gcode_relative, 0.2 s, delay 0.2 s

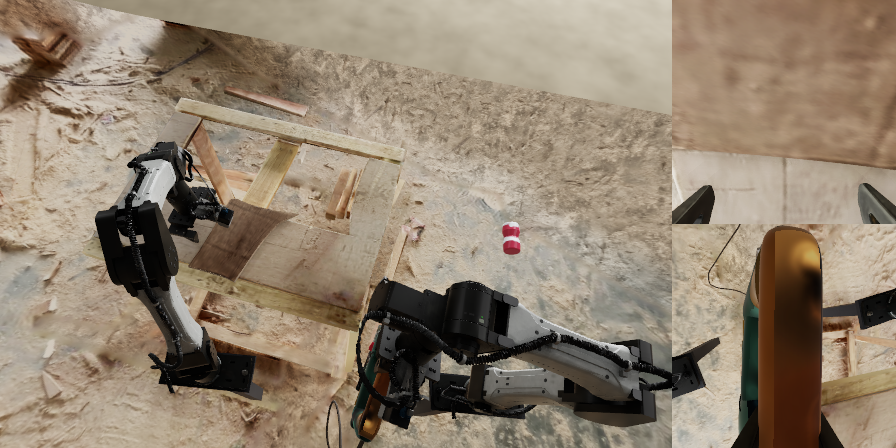R -4 -73 956, -27 32 -91, 27 93 24, 28. L 348 393 754, -2 -11 -99, -99 17 0, 94. Camera -102 14 1655, 47 3 -88, 9 -100 1

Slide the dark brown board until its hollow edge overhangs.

T1 G91 G1 X0.0 Y0.0 Z0.0 A0.0 B0.0 C0.0 S0.0
T2 G91 G1 X-0.1 Y0.3 Z0.1 A-0.1 B-0.1 C0.0 S93.9
